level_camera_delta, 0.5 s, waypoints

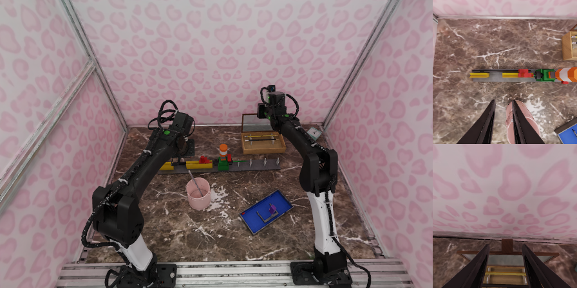R 232 681 791, -5 46 89, 100 2 5, 55. L -138 676 518, -2 87 50, 100 0 4, 29. Camera 883, -1 77 63, 100 1 0

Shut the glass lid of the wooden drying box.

R501535525498500499501 L500500500500500500499
